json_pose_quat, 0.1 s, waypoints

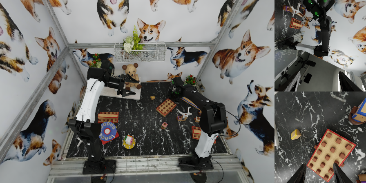R 448 -207 129, 42 14 -90, -31 -91 -28, 49. L 300 70 419, -10 -96 -26, 33 -28 90, 67. Camera -130 71 884, 65 -2 -76, -3 -100 0
{"right": {"position": [0.448, -0.207, 0.129], "rotation": [0.108, -0.957, 0.183, -0.196], "gripper": 0.049}, "left": {"position": [0.300, 0.070, 0.419], "rotation": [0.593, 0.786, 0.102, -0.141], "gripper": 0.067}}

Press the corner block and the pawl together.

{"right": {"position": [0.485, -0.162, 0.114], "rotation": [0.079, -0.950, 0.018, -0.300]}, "left": {"position": [0.300, 0.071, 0.419], "rotation": [0.593, 0.787, 0.101, -0.139], "gripper": 0.068}}
